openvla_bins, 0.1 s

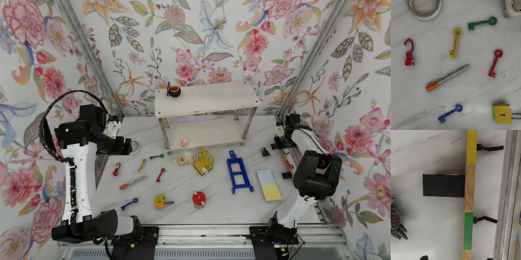R 483 87 925, 25 35 90, 96 -20 -19, 41. L -307 79 666, 1 30 95, 100 0 -1, 93. Camera 878, -1 -64 -77

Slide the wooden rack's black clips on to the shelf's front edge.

129 128 130 128 129 128 111 128 128 128 128 128 128 255
